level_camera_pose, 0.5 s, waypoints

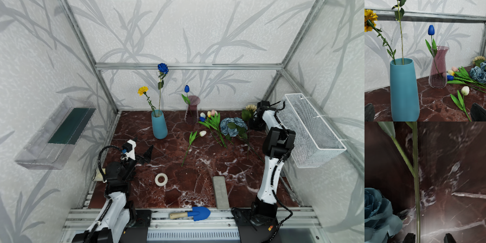R 497 833 625, 10 97 22, 95 -3 -30, 26. L -190 641 392, 45 -11 89, 89 0 -45, 95. Camera 882, 0 77 64, 100 0 0
R624708406510597522595497470026 L452660348545489589589500455095

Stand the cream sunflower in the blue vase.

R624715408508597522596499470025 L452660348545490589589500455095
